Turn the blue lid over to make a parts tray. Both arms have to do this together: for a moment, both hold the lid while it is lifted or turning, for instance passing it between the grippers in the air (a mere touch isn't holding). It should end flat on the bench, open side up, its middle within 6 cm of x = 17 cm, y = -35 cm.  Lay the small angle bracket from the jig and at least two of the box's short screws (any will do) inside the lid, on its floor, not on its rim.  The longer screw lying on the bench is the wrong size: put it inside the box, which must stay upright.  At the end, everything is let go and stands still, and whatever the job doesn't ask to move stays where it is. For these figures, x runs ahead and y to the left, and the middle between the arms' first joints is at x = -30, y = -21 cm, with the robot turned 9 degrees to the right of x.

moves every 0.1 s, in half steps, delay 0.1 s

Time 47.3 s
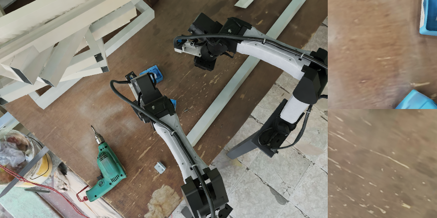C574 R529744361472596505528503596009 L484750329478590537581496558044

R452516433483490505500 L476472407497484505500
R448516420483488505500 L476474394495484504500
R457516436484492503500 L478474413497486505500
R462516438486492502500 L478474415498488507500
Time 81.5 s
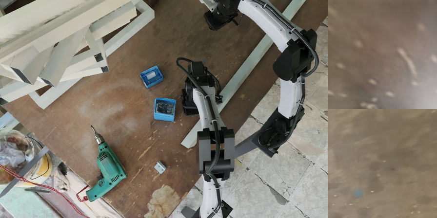C574 R546742398489598514583502556018 L524783332485599497516499401027

R500504500 L501540483491496498500
R500504500 L501542477489496499500
R500504500 L501542477489496499495
R500504500 L501542477489496497495
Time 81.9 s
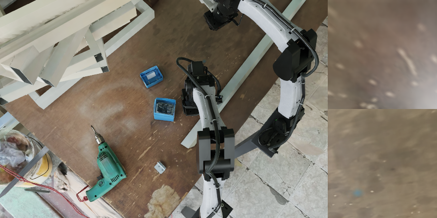C574 R546742398489598514583502556018 L524783332485599496515498401026

R500504500 L502542479489496497495
R500504500 L500542479491496498495
R500504500 L499542482491496498495
R500504500 L499542482491496498495
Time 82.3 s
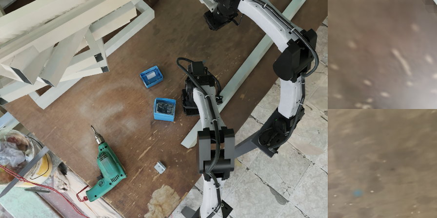C574 R546742398489598514583502556018 L524783331485599495515498401020

R500504500 L499542482491496498495
R500504500 L499542484491496498495
R500504500 L499542484491496498495
R500504500 L500542485493496498495
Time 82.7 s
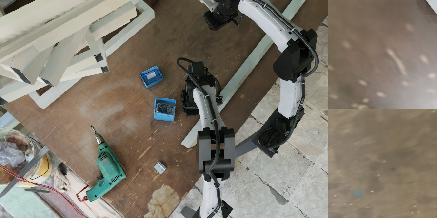C574 R546742398489598514583502556018 L524783330485599494515497401014

L498542486493496498495
L498542486493496498495
L500542485493496498495
L500542485493496498495
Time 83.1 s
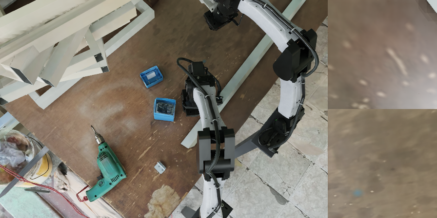C574 R546742398489598514583502556018 L524783331484599494515497401005

L500542485493496498500
L500542485493496498500
L498516492499496498508
L498492501508496500500
L498446513521496500500
L496400522532496501500
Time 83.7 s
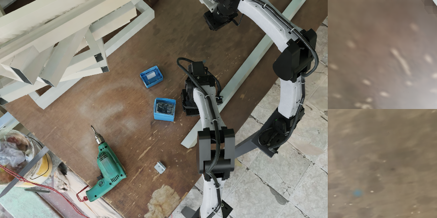C574 R546742398489598514583502556018 L524783331484599496515499401005

L498362520538496501500
L498344520544496501500
L497382511534496500500
L497426505521496500500
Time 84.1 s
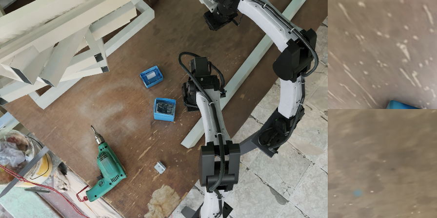C574 R546742398489598513583502556018 L524765335483598514515516403005

L498466501510496499500
L498480499506496498500
L498480499508496498500
L498480499508496498500
L498480499506496498500
L498480499506496498500
L498480499508496498500
L498480499508496498500
L498480499506496498500
L499480498506496498500
L498480499508496498500
L498480499508496498500
L498480499506496498500
L498480499506496498500
L498480499508496498500
L498480499508498498500
L498480499506498498500
L498480499506496498500
L498480499506496498500
L498480499508498498500
L498480499508498498500
L498480499506496498500
L498480499506496498500
L498480499508496498500
L498480499508496498500
L491468497508498498500
L482456495510500497500
L457438490509506495500
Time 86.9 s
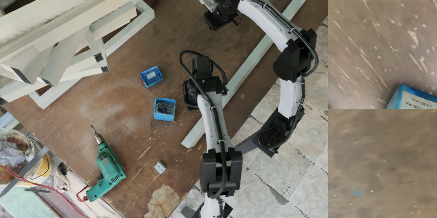C574 R546743398489598513583502556018 L524761336483597517515520403005

L436420488510512493500
L416428484505516490500
L413448481500520487500
L437470484498520488500
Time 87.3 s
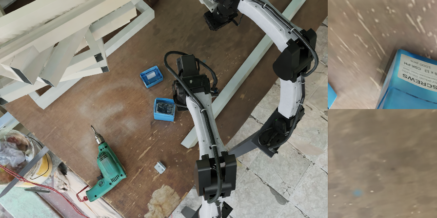C574 R546743398489598513583502556018 L513754333485598516512518402005

L450504488493520485500
L458536486486520481500
L471568488480514481500
L483582491480508481500
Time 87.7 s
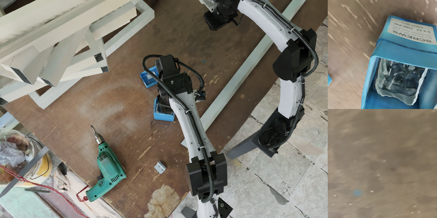C574 R546743398489598513583502556018 L504754330491599512505512401005

L496576495483506484500
L500566494485502486500
L498544494490500488500
L499528496495498491500
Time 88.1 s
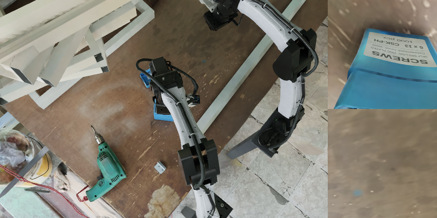C574 R546743398489598513583502556018 L503766329497600501501501400005

L497514497500498492500
L496508499500498494500
L497508497500498494514
L495508497500496494508
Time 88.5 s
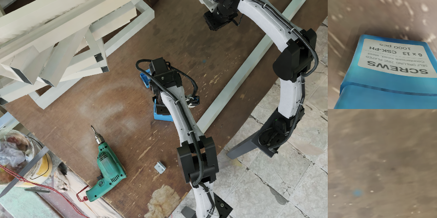C574 R546743398489598513583502556018 L503768329497600499501499400008

L497508497500496494500
L497508497500496494500
L497508497500496494500
L497508497500496494500
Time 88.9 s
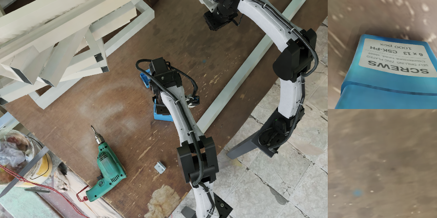C574 R546743398489598513583502556018 L503768329498600499501499400014

L497508497500496494500
L496482499507496496500
L496454501513498500500
L499408502525500505500
L499360504536500510500
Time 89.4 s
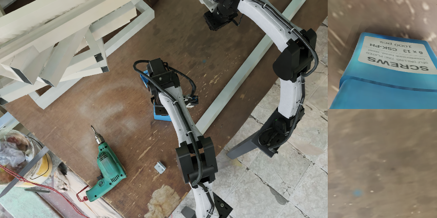C574 R546743398489598513583502556018 L503767329499600500502500400014

L503336495541500512540
L505342484540500513540
L506392479528500508526
L508438477514500504508
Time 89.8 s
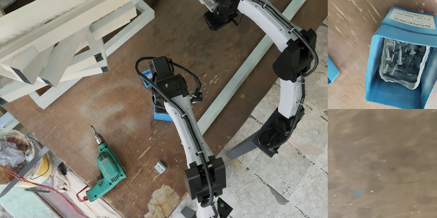C574 R546743398489598513583502556018 L503746330493598520502520402054

L506478479
L505490484
L504488484
L504486486
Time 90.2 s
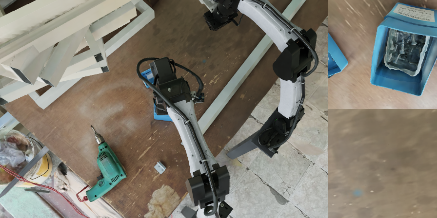C574 R546743398489598513583502556018 L503742329492597522502523403060

L504486486
L504486486
L504486486
L504486486
L504486486
L503486489
L500486494
L501492496
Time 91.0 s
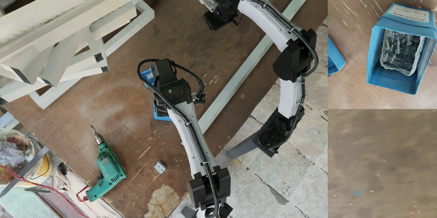C574 R546743398489598513583502556018 L503741327492597523502523403060

hold
hold
hold
hold
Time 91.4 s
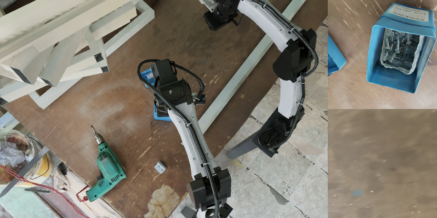C574 R546743398489598513583502556018 L503741327492597523502523403060

hold
hold
hold
hold
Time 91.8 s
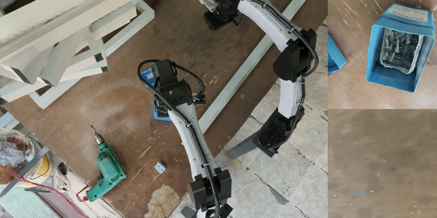C574 R546743398489598513583502556018 L504741327492597523502523403060

hold
hold
hold
hold
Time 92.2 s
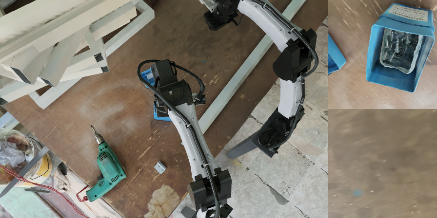C574 R546743398489598513583502556018 L503741327492597523502523403060

hold
hold
hold
hold
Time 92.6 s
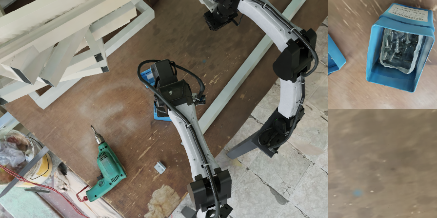C574 R546743398489598513583502556018 L503741327492597523502523403060

done
